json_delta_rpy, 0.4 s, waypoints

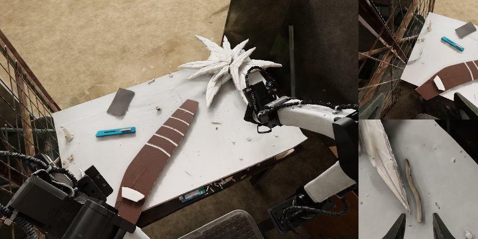R 337 -257 47, 40 -35 -85, -66 -75 0, 37. L 220 358 314, 60 21 -77, 33 -94 0, 93. Camera 1 204 873, 45 -20 -87, -40 -92 0

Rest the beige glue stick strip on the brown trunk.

{"right": {"position": {"x": -1.3, "y": 0.7, "z": -27.9}, "rotation": {"roll": -0.1, "pitch": 1.2, "yaw": 1.0}, "grip": 0.38}, "left": {"position": {"x": -0.1, "y": 0.3, "z": 0.3}, "rotation": {"roll": 0.1, "pitch": 0.0, "yaw": 0.0}, "grip": 1.00}}
